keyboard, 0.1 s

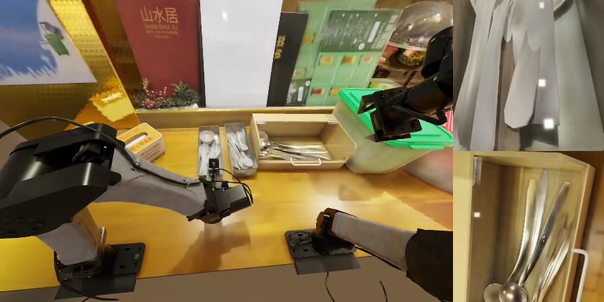R 387 257 327, 19 83 52, 15 50 -85, 70. L -39 516 286, -9 61 79, 99 9 5, 57. Camera 543, 2 76 65, 100 -3 0

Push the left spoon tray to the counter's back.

L> d1
